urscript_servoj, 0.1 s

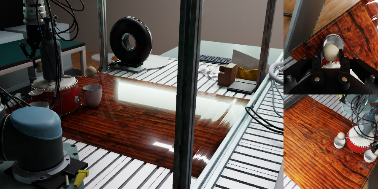R joints 32 -86 92 -97 -90 -23, 379 367 144, 0 0 -100, 83 -56 0, 41. Camera -516 -587 507, 81 45 -37, 49 -87 0
servoj([0.5587, -1.4959, 1.6124, -1.6906, -1.5645, -0.3943])
rq_move(136)

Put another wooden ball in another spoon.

servoj([0.5585, -1.4930, 1.6146, -1.6957, -1.5645, -0.3920])
rq_move(253)
